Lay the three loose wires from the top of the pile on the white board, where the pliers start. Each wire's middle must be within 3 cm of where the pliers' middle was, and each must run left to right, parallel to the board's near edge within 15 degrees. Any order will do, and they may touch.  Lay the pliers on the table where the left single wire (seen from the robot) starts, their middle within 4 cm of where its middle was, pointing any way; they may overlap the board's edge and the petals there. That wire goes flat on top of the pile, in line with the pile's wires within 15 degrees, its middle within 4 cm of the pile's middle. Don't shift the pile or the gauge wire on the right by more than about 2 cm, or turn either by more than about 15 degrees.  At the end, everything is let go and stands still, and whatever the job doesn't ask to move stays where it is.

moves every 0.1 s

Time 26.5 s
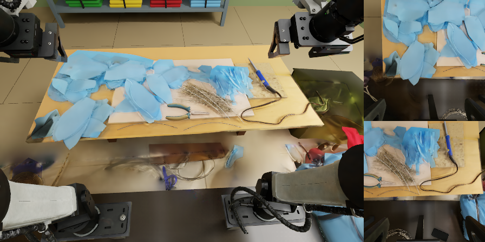C554 R561566346498589545600499506094 L423567339497589545600500506094

L508505502498504502500
L517511503497508504500
L528519506495513506492
L532523507494516508492
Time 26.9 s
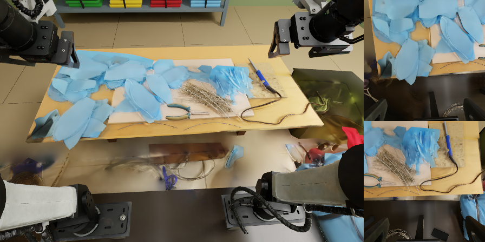C554 R561566346498589545600499506094 L429570339499591542600502498091

L522514506497512508500
L521514508498512508495
L523517509497513509495
L520516508497512508500
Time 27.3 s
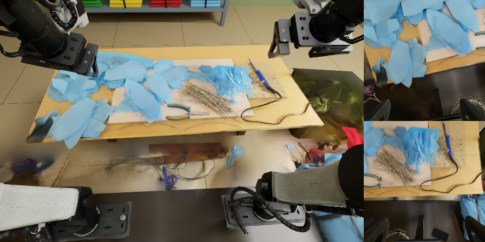C554 R561566346498589545600499506094 L440576341500593537597508479083

L523518509496514508494
L524519510496515508494
L521516509497513507500
L525519509496515507495
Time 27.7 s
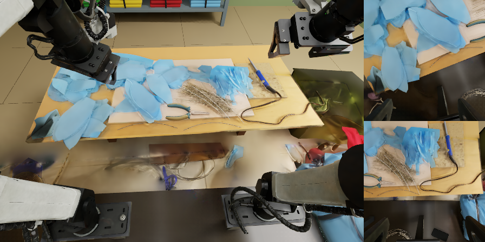C554 R561566346498589545600499506094 L448582343500595532593512465076

L526520509496516508495
L522517507497514507500
L524519508496516507494
L526520508496517507494
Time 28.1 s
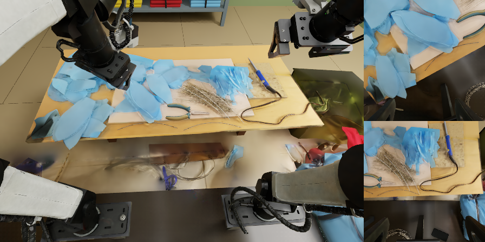C554 R561566346498589545600499506094 L457587344499596528586515451069

L522517507497515507500
L526519507496517506495
L527520508496518506495
L522517507496515506500
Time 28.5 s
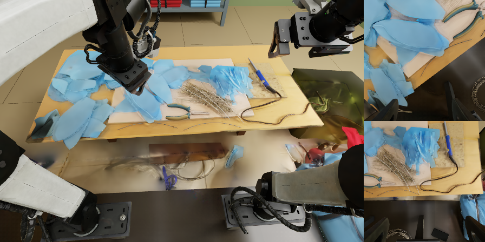C554 R561566346498589545600499506094 L466594346499597523576516437064

L527518508496517505494
L529517509496519505494
L525511509498516504500
L529512510498518503495
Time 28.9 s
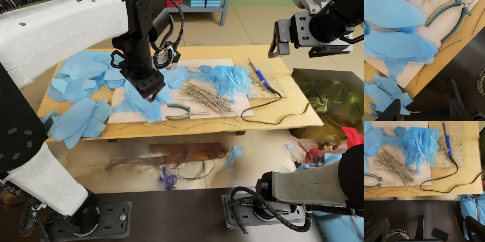C554 R561566346498589545600499506094 L474601347498599516564514424057

L531512510498519503495
L527509510498517502500
L530513509497518502494
L531515509496520502494
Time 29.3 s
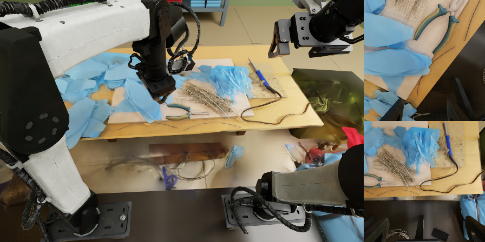C554 R561566346498589545600499506094 L481605349497599514553513416052

L527511507497517502500
L532514507496519501495
L534516506494520501495
L529512505495518500500
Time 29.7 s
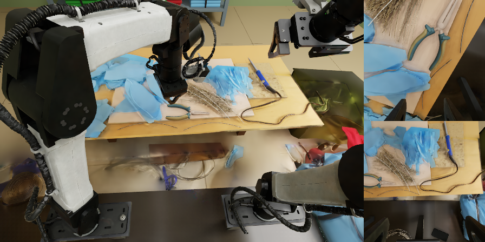C554 R561566346498589545600499506094 L492611353497599512536512407045

L531516502493519501487
L531516500493520501487
L529513501493518500493
L525515496492517501500
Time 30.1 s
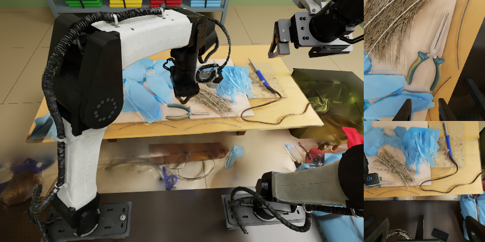C554 R561566346498589545600499506094 L500616356498600510522510403032

L520513494492516501500
L518512494492515501500
L516511493492513501500
L512509491492511502500
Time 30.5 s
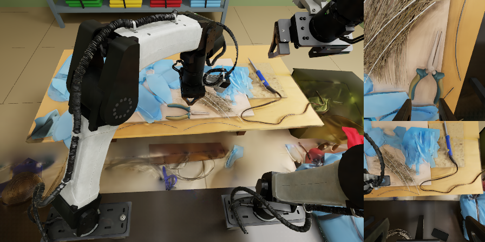C554 R561566346498589545600499506094 L507620358500600507509507401032

L509507491492510502500
L508506490492509502500
L507507490493508501500
L507507489493508502500
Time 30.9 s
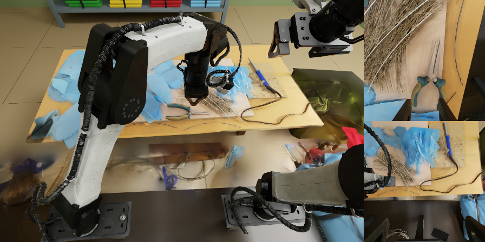C554 R561566346498589545600499506094 L510621359500600506503506400032

L507508489492508502500
L507507490493507502500
L504506489493506502500
L500504487493504502500
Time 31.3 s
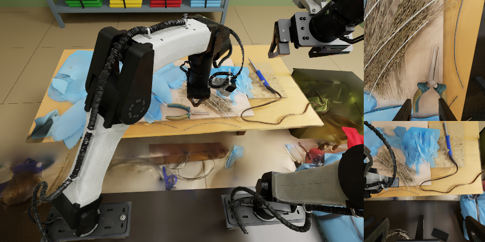C554 R561566346498589545600499506094 L512623359500600505499505400032

L500503488493504502500
L500503489494503501500
L500503489494503501500
L499503489495502502500
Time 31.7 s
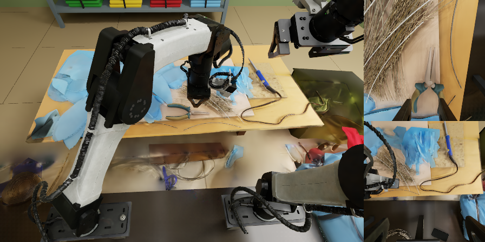C554 R561566346498589545600499506094 L512623358500600502497502400032

L499503492496502502500
L499502495
L499500498
hold
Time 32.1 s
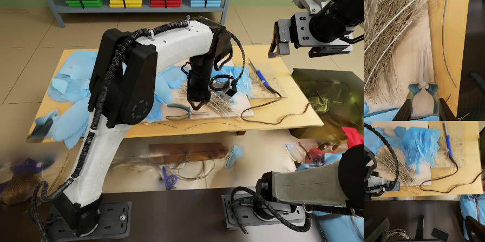C554 R561566346498589545600499506094 L512624356498600499495499400032

hold
hold
L500499502
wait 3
L503509502
L504516503
L506522503
L505526503
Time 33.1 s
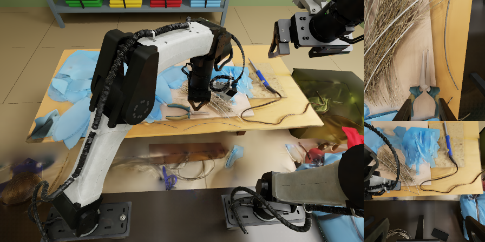C554 R561566346498589545600499506094 L512625356499600499495499400032

L504526501
L503524500
L504521501
L503518501
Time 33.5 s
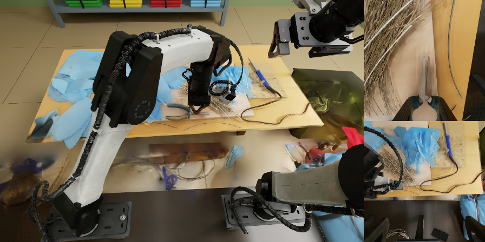C554 R561566346498589545600499506094 L513630357498600499495499400032

L503518501
L502519500
L501520499
L501517499
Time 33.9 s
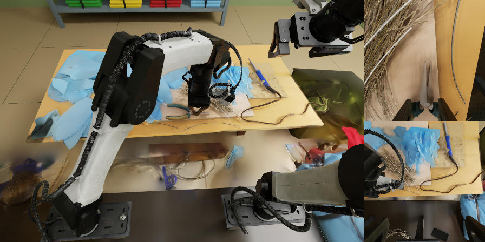C554 R561566346498589545600499506094 L513632357499600499495499400032

L501514499
L502511500
L502511499
L501511499
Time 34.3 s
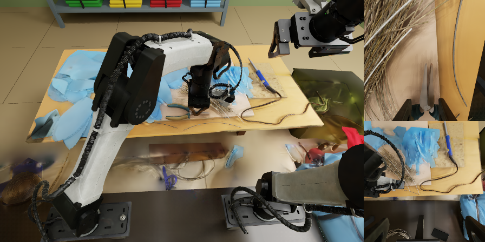C554 R561566346498589545600499506094 L513633357499600499495499400032

L501511499
L500509499
L500506499
L500502500
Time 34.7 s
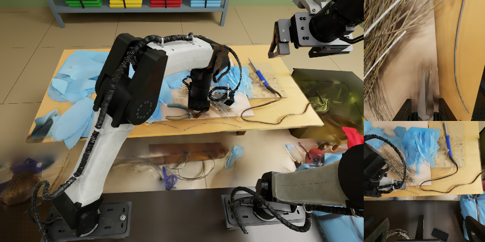C554 R561566346498589545600499506094 L513635356498600499495499400032

hold
hold
hold
hold
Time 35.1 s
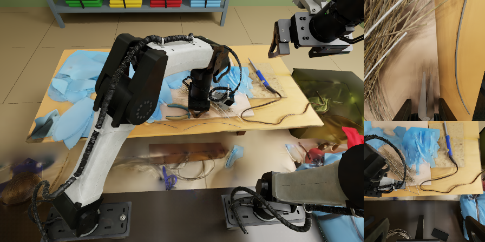C554 R561566346498589545600499506094 L513636357499600499495499400032

L500499500500500500468
L500499500500500500468
L500499500500500500483
L499499500500500500483
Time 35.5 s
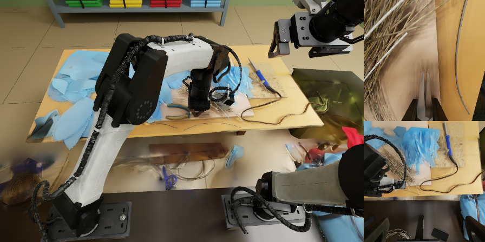C554 R561566346498589545600499506094 L513636357499600499495499400018

L500499500500500500483
L499484500
L499469500
L500469500
R498505502498498499493 L496459501
R495510504497496498493 L490455499
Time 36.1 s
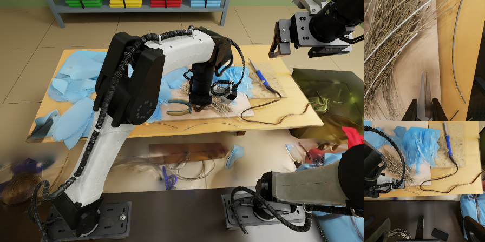C554 R561566346498589545600499506089 L514629357499600500495500400018

R494514506496494496500 L485447499
R494514506496494497500 L487455499
R494519509494492495488 L474465501499499500490
R494522512494490494488 L459475503
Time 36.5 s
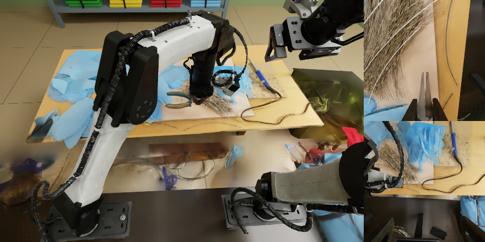C554 R558570347496591542599499512079 L512621358499600499496499400018

R491527513492488493494 L448474507499498501490
R494522511494491494500 L458470506
R494521511494490493489 L461467506503500498490
R494522511494489493489 L461469505504501498490
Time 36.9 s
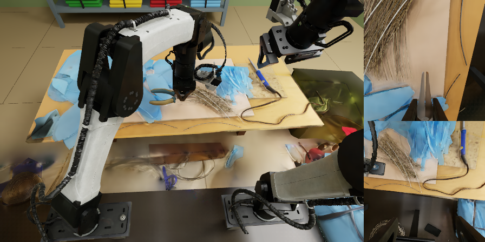C554 R555576350496594535597496522068 L499620361497600496501496400018

R492526512493487493493 L455473505503501498490
R494523510494490494500 L463475508504501498490
R494523510494490494488 L462475512505501497490
R493523511494489494489 L462475512506501497490
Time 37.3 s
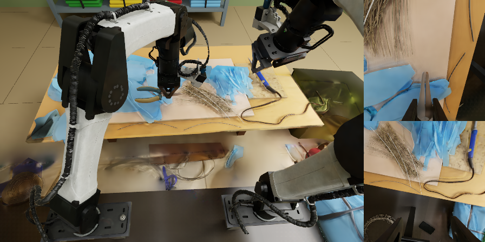C554 R553581352496595530595494532057 L488619363496600494504494400018

R491527512492487494494 L457475511505501497490
R493524509492489494500 L464474511506501497490
R493525508492489494488 L463475512506501497490
R492524507493488495488 L463476510506502498490
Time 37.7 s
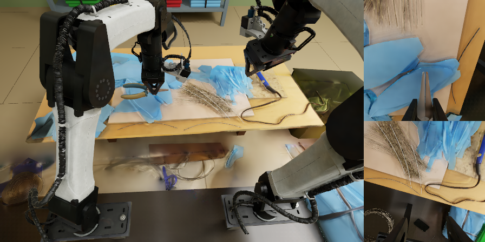C554 R550587355497597524591493541048 L477618366497600494506494400018

R491528509492486495494 L457476510506502498490
R493525507492489495500 L464476508506501498490
R493525507492488495488 L463475509506501498490
R492526506492487495488 L462476509506502498490
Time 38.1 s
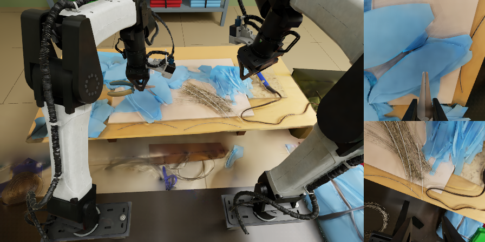C554 R547594358497599517586494551034 L465617369498600493509494401018

R491528508491486495494 L457476510506501499490
R493523506492488496500 L464475509506501499490
R492526507492488496484 L463474509506501499490
R492527508493487497483 L462474510506502499490
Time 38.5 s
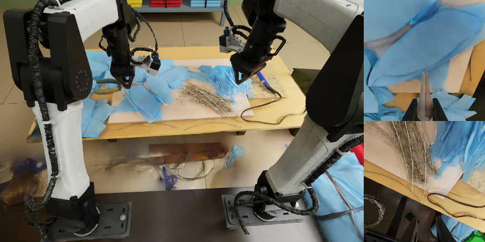C554 R545600360498600509580496559023 L454617371499600494511494401018

R489532509492486497491 L457473512506502499490
R492527507493488497500 L464476508504501500490
R493530505494490498500 L470481504
R495530503495492498500 L478487501
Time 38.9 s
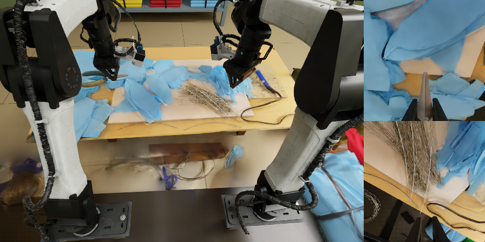C554 R542608364498600505573498568014 L443612376500600500513500401018

R496533501495492498500 L480491500499503500490
R495535499494493498500 L480492500
R496529498494494498500 L481493499
R497524497496495498500 L486492499
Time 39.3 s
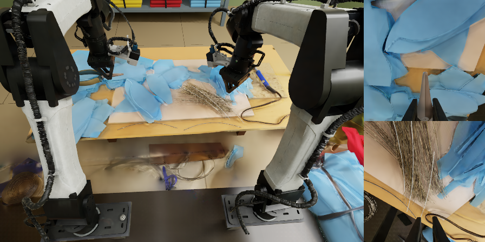C554 R541616366498600503570499571014 L438612377500600499513499401018

R498521496496496498500 L492492498
R499521494496497498500 L495492498
R499520494496497498500 L495492497
R500520494495497498500 L495492498
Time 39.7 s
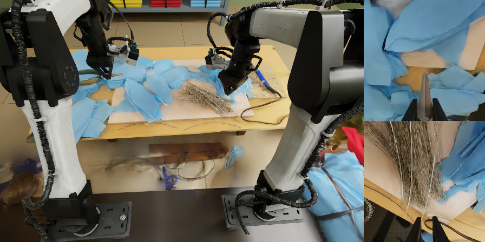C554 R541619366498600504570499572014 L438611377500600499512499401018

R500520494495497498500 L495492498
R500519494495498498500 L495493498
R500517492495498498500 L496497498
R500514492495498498500 L498499498
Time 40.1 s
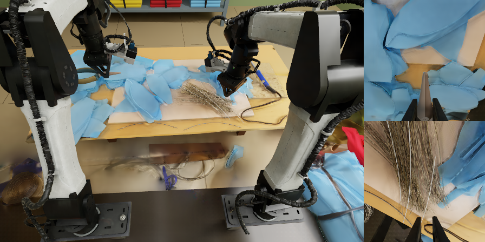C554 R541621366498600504570498572014 L437610376500600499511499401018

R500512492495498498500
R500511492495498498500
R500511491495498498500
R501510492495498498500
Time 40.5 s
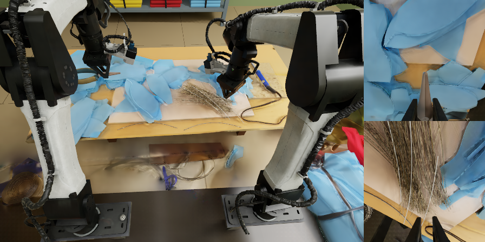C554 R540623365499600502569499572014 L437610376500600498511498401018

R501506494496498499500
R501502497
R501499497
R501499497
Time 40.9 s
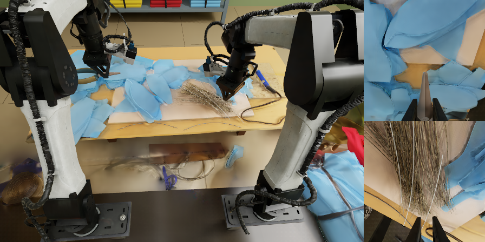C554 R540625365499600500568500573014 L437610376500600498511498401018

R501499497
R501499498
R501499498
R501499498
hold
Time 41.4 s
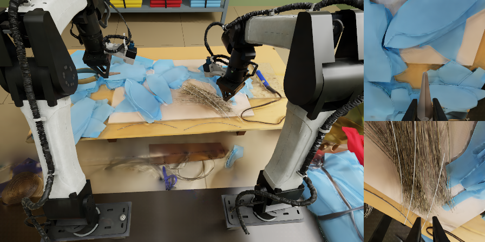C554 R540625364499600499568501573014 L437610376500600498511498401018

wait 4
R500499501
R500499502
hold
hold
R502502503501505499500
R504506505502510499500
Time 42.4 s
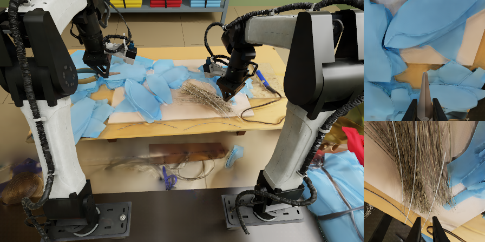C554 R540625364500600499568501573014 L437610376500600498511498401018

R506510507502516498500
R507514509503520498500
R506513509503516498500
R505514508503512499500
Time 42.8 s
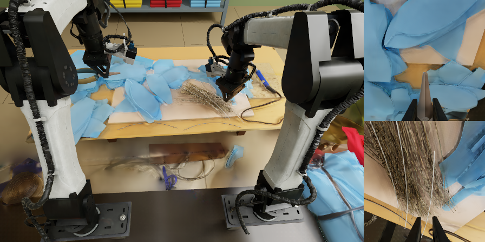C554 R541626365501600499576500565014 L437610376500600498511498401018

R504515506503509499500
R504517504502508499500
R504515504502506499500
R503512504502505500500
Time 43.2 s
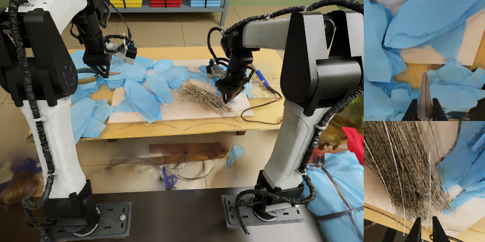C554 R542629365502600499579499562014 L437610376500600498511498401018

R503508504503505500500
R503509504503504500500
R503510503502504500500
R503510503502504500500
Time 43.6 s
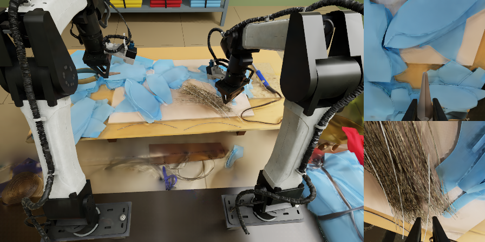C554 R542630366502600500579499561014 L437610376500600498511498401018

R503511503502504500500
R503512503502504500500
R503513503502504500500
R502511503502504500500
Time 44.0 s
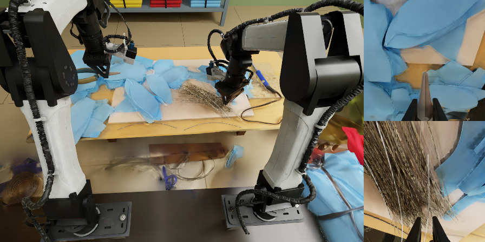C554 R542631366502600500579499561014 L437610376500600499511499401018

R502509503502504500500
R502508503502504500500
R503508502502504500500
R503508502501504500500
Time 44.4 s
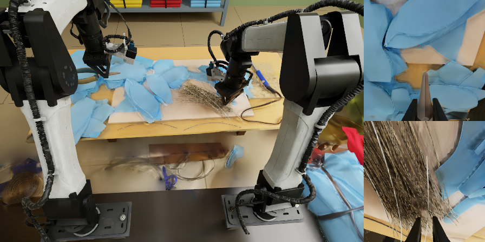C554 R542633366502600500580499560014 L437610376500600499511499401018

R502506502501503500500
R502504502
R502503501
R502503501
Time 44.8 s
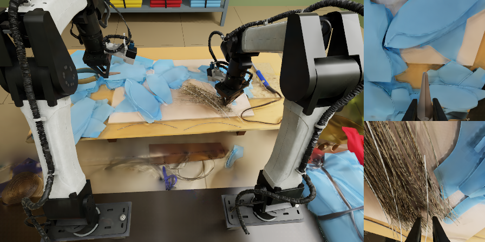C554 R542633366501600500581499559014 L437610376500600499511499401018

R501503501
R501503501
R501503501
R501503501
R501503501
R501503501
R501503501
R501502501
R500501500
R500501500500500499486
R500501500500500499486
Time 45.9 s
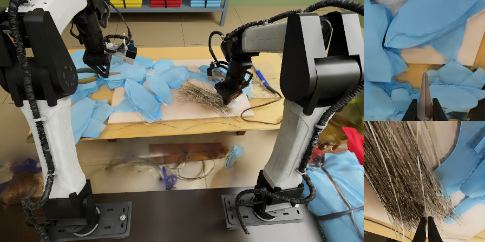C554 R542633366501600500581499558002 L437610376500600499511499401018

hold
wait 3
R501487500
R501472500
R497458500500497499500
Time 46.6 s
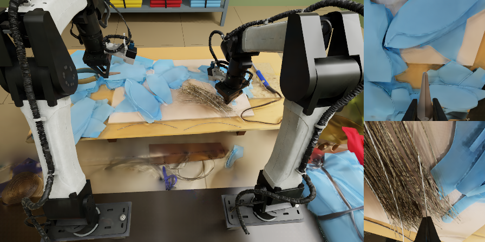C554 R543632366503600501581497558001 L437610376500600499511499401018

R491445498500494500500
R480451491499486502500
R471461483498479502500
R462470477498472502500
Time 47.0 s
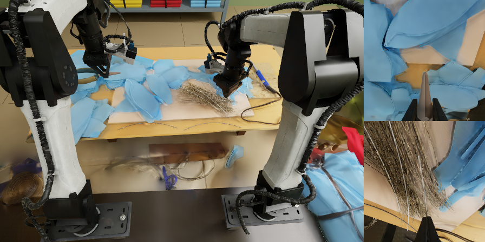C554 R540625367504600501578497563001 L437610376500600499511499401018

R459472479499470503500
R461473481500469503500
R462474482500469504500
R462475482500469504500
